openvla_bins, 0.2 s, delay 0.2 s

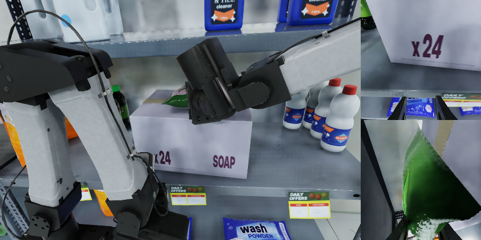R 39 -55 522, -15 -14 98, 12 98 16, 38. L -71 173 550, 10 -15 98, 99 -2 -10, 40. Camera 419, -6 -90 -44

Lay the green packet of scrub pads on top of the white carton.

127 131 135 128 128 128 0 128 128 128 128 128 128 111
